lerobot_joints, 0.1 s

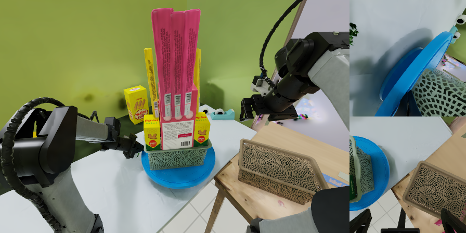R joints -12 77 98 -84 -6 -11, 275 -271 304, 46 1 -89, 1 -100 -1, 93. L joints 7 99 53 -21 50 -50, 359 145 73, 34 -73 -60, 56 -35 75, 2. Camera -84 -4 554, 83 1 -55, 0 -100 -1
{"right_j1.pos": -12.2, "right_j2.pos": 77.3, "right_j3.pos": 98.2, "right_j4.pos": -84.1, "right_j5.pos": -6.0, "right_j6.pos": -10.9, "right_grip.pos": 100, "left_j1.pos": 7.2, "left_j2.pos": 99.2, "left_j3.pos": 52.9, "left_j4.pos": -20.9, "left_j5.pos": 49.8, "left_j6.pos": -49.7, "left_grip.pos": 2}

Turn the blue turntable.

{"right_j1.pos": -12.2, "right_j2.pos": 77.3, "right_j3.pos": 98.2, "right_j4.pos": -84.1, "right_j5.pos": -6.0, "right_j6.pos": -10.9, "right_grip.pos": 100, "left_j1.pos": 6.7, "left_j2.pos": 110.1, "left_j3.pos": 63.4, "left_j4.pos": -30.1, "left_j5.pos": 51.5, "left_j6.pos": -43.1, "left_grip.pos": 2}
